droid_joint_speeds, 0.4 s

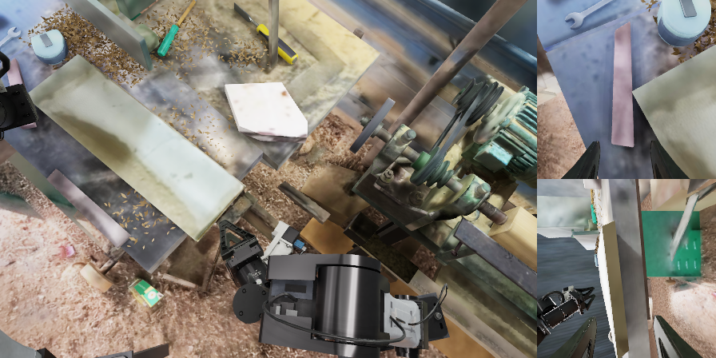R joints 73 126 17 83 50 110, 215 -11 11, 90 34 -28, -26 -10 -96, 52. L joints 7 116 79 -18 -3 -5, 502 353 64, 56 13 -82, 22 -97 0, 46. Camera 57 1 729, 33 -14 -93, -17 -98 9

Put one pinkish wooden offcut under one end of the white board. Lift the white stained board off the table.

[-0.38, -0.12, -0.17, 0.07, -0.58, -0.22, 0.43, 0.03, 0.11, -0.12, 0.23, 0.03, 0.03, 0.50]
